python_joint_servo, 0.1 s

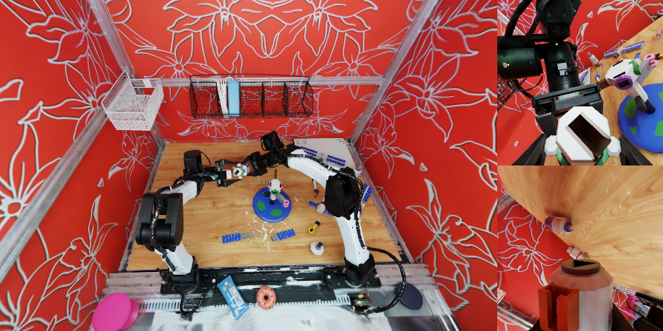R joints 34 128 112 -33 -40 97, 415 95 159, 7 81 -58, -73 -35 -58, 48. L joints -2 96 52 20 75 66, 363 123 212, 19 -98 -10, -74 -8 -67, 66. Camera -148 96 863, 64 -2 -77, -3 -100 1
right.servo_j([0.589, 2.242, 1.947, -0.580, -0.690, 1.684])
right.gripper.move(0.048)
left.servo_j([-0.039, 1.677, 0.907, 0.344, 1.307, 1.146])
left.gripper.move(0.066)

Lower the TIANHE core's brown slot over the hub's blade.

right.servo_j([0.618, 2.241, 1.959, -0.598, -0.774, 1.660])
right.gripper.move(0.004)
left.servo_j([-0.048, 1.665, 0.890, 0.363, 1.235, 1.135])
left.gripper.move(0.025)
